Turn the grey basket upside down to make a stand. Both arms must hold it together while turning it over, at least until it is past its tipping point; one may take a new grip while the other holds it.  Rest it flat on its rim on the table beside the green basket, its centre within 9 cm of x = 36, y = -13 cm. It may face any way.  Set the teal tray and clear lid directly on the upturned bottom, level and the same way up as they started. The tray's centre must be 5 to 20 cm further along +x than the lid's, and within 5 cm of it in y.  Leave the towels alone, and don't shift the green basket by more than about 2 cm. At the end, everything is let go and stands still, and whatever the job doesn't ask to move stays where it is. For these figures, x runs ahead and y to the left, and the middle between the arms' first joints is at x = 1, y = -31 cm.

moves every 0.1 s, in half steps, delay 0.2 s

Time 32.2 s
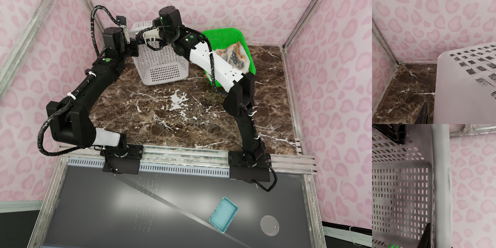C567 R465634420449529581489404527012 L437646416501533594600505497013

R479446538540486521500 L484432555556498495500
R479454534540486521500 L484440549552498496500
R480460522540484519500 L485450535550498496500
R483466513540484519500 L486460523546498496500
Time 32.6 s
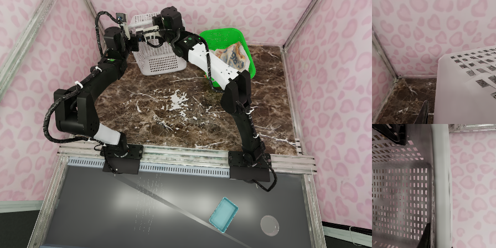C567 R465633427449517584492401515012 L436645425501518598600506497013

R484472497538484517500 L488468505542498497500
R489478485535486515500 L489476493538498499500
R495482468531488514500 L496484476532498499500
R500484456529490510500 L499490466528498500500
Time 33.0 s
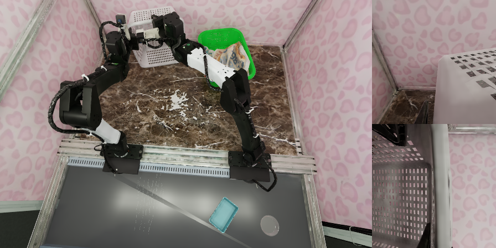C567 R463634428447503584497400501012 L435645428500504600600507499013

R505486441527490510500 L502494454522498498500
R505486433527490508500 L501496444518498499500
R506490421527490508500 L501502434516496499500
R505492415529490508500 L498504428516494499500
